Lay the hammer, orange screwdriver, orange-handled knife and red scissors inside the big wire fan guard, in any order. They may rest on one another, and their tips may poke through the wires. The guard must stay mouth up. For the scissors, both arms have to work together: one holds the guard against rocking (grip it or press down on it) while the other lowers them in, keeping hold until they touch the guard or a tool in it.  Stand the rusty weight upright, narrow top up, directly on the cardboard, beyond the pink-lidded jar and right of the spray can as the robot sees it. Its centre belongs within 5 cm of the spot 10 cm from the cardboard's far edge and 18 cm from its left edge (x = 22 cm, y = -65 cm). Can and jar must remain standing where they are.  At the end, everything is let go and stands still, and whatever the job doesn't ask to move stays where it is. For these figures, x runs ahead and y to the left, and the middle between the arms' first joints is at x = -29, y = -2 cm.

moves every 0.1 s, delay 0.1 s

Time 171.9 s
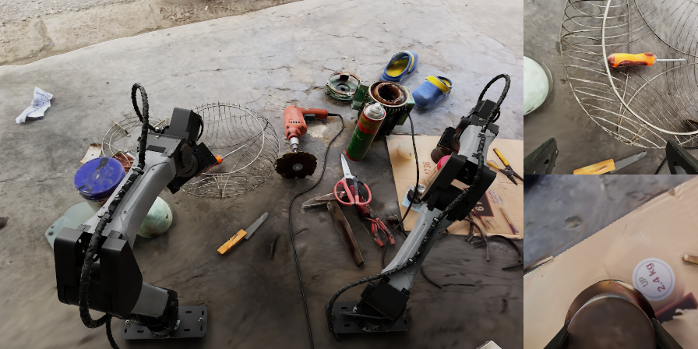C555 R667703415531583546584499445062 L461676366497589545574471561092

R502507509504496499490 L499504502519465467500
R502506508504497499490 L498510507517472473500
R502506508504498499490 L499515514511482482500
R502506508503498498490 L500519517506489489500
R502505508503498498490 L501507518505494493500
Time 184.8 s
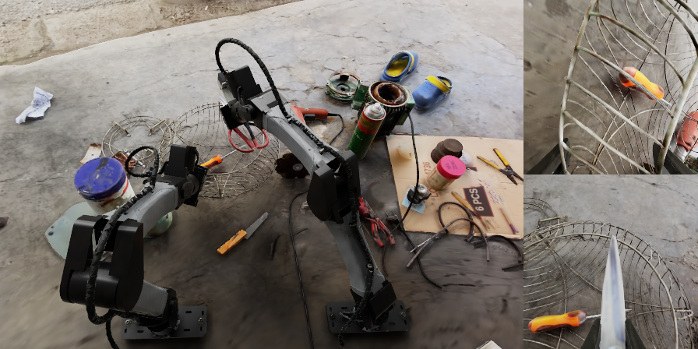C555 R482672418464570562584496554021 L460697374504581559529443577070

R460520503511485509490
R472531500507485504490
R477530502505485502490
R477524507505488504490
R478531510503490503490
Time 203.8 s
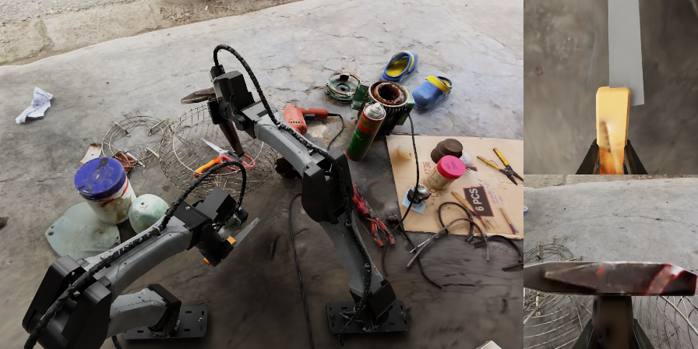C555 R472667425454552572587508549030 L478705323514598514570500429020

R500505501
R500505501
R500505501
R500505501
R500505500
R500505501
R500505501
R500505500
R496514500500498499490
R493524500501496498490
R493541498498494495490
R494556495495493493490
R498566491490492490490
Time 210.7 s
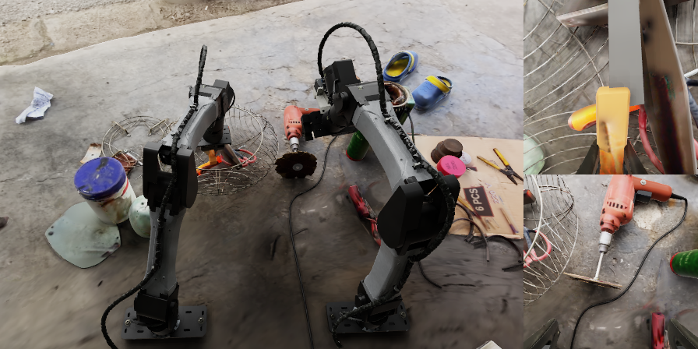C555 R547662393488588546597500524092 L468695400484598512596512524020

R500497502
R500498502
R500499502
hold
hold
hold
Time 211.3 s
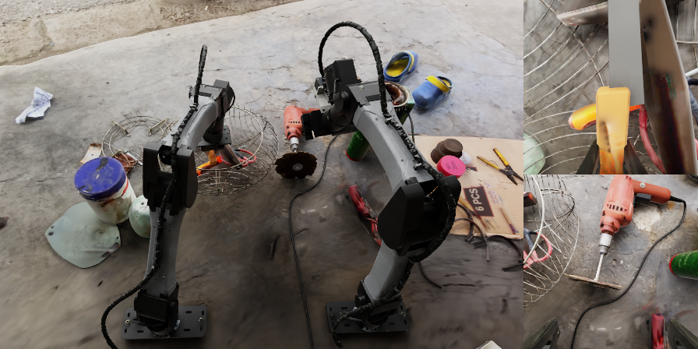C555 R546661393488587547597500524092 L467695399484598512596513524020

hold
L496508507503496502490
L492515514506493504490
L492522515506493504490
L493524514505494503490
L495521512504496502490
L496516510504497501490
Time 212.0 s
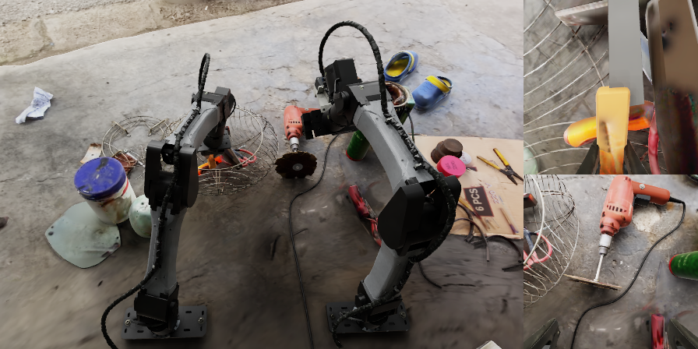C555 R547661394488587547597500524092 L466702400480597512595516528020

L496513507503497500490
L496513504502498500490
L497509501501498500516
L497505499499498500516
L497502498499498500514
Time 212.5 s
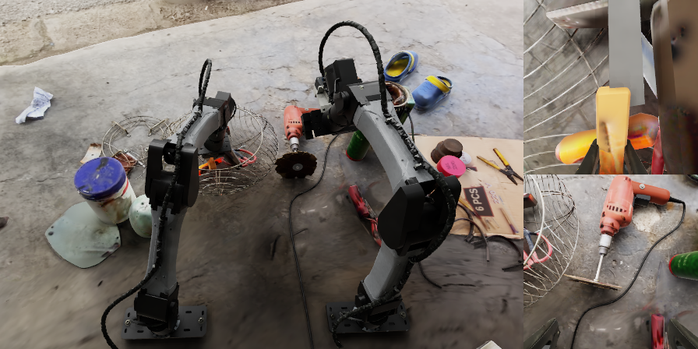C555 R547661394488587547597500524092 L465706401477596513594518530027

L502500499499499498500
L501490495498499498500
L500480490497499498500
L502465492499500498500
L503452495502501497500
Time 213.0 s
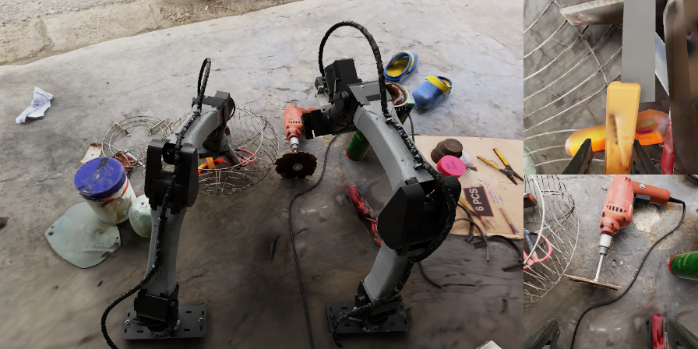C555 R547661394488587547597500524092 L464704400476596511593520530034

L504436493507508495518
L504425488509515493518
L502420486515519492536
L500423489520521491527
L493437483520521490528
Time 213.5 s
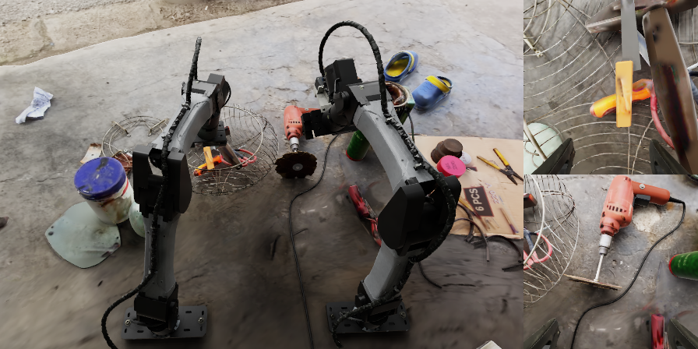C555 R547661394488587547597500524092 L463684395481596520597515521071

L489448483521522490515
L484456477520520491508
L482458473521519491500
L485462477519514493500
L487467482516509494500
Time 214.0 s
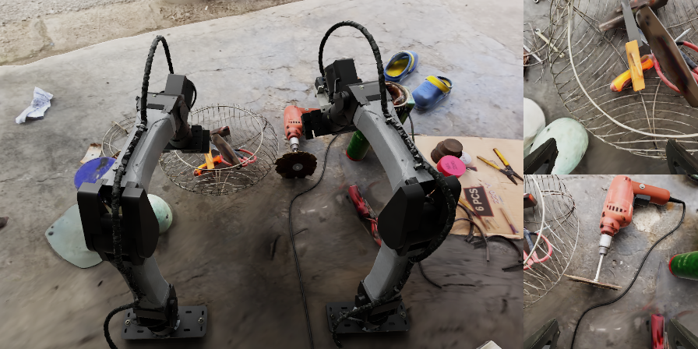C555 R547661394488587547597500524092 L454670381494593537600504504092

L496476496513507496500
L503485503509506497500
L506488507508505497500
L506488508507504497500
L506488507507503497500
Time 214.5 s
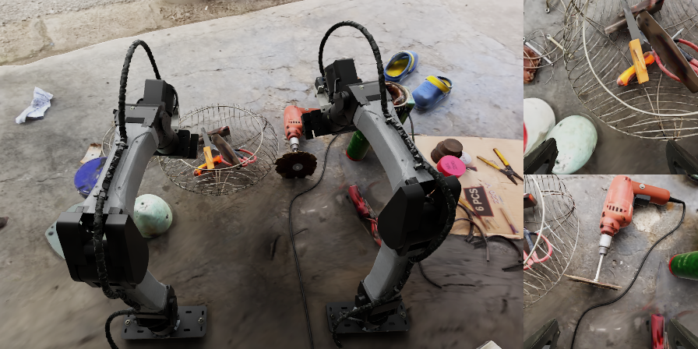C555 R547661394488587547597500524092 L450666376497590543600503500092

L505488507507503497500
L504488506506502498500
L503490503505501498500
L501493501503500499500
L500496501
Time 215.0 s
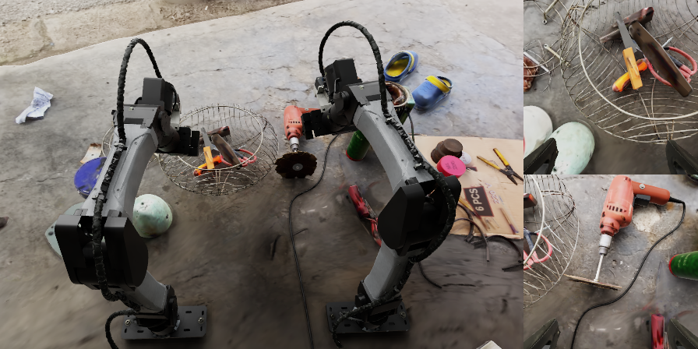C555 R547661394488587547597500524092 L451664378500588547600501498092

hold
hold
hold
hold
hold
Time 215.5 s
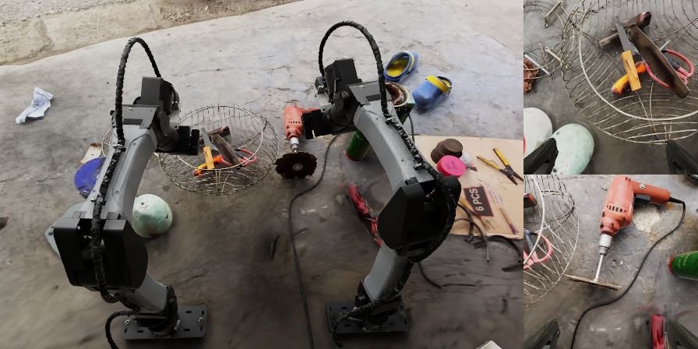C555 R547661394488587547597500524092 L452662378501587549600500497092

hold
hold
hold
hold
hold
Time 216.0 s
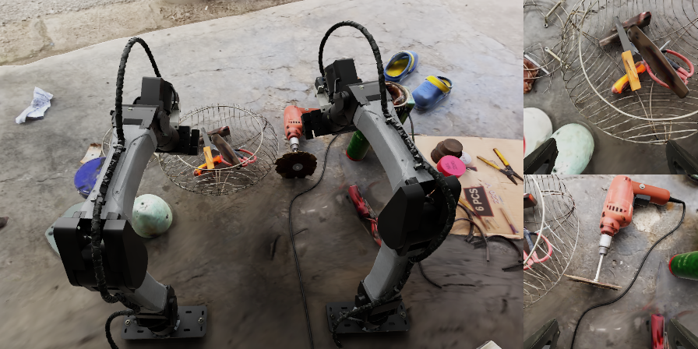C555 R547661394488587547597500524092 L452662378501587549600500497092

hold
hold
hold
hold
hold
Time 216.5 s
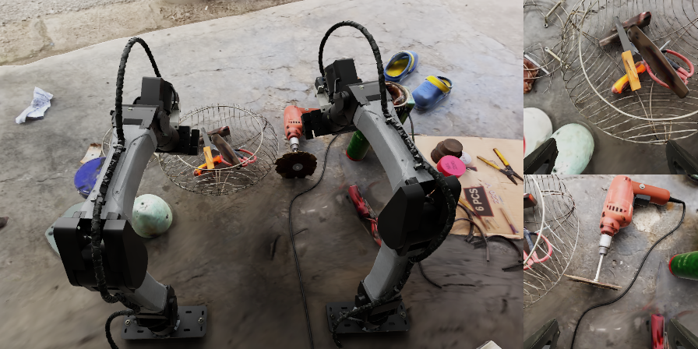C555 R547661394488587547597500524092 L452662378501587549600500497092

done
